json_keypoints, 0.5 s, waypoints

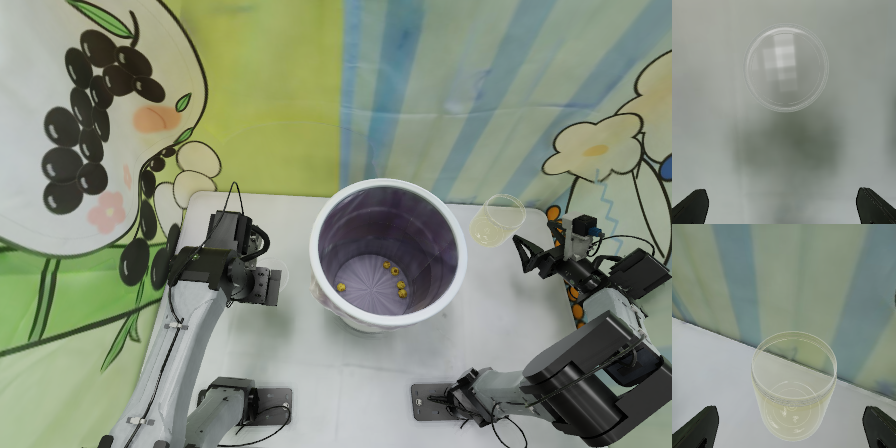R 323 -408 159, 90 34 -28, 35 -93 -1, 92. L 217 206 137, 17 -2 -99, -11 -99 0, 92. Camera 13 38 820, 46 -2 -89, -2 -100 0
{"right": {"points": [215.4, -449.5, 191.8, 303.3, -356.2, 158.9, 342.9, -460.7, 158.2]}, "left": {"points": [197.3, 207.9, 255.6, 211.4, 150.3, 137.2, 223.5, 261.4, 137.3]}}

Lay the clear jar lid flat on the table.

{"done": true}
